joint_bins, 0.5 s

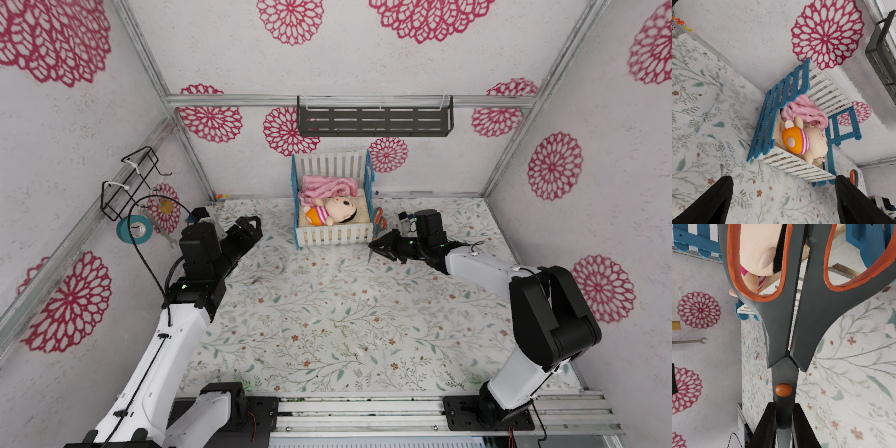R joints 19 103 63 1 -38 50, 406 -57 136, 39 78 -50, 1 -54 -84, 13. L joints 2 63 48 -8 9 -43, 372 287 268, 92 -13 -36, 16 -72 67, 77. Camera -57 52 804, 64 1 -77, 0 -100 -1

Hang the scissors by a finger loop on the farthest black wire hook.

144 137 116 202 90 169 0 136 132 120 139 203 111 214
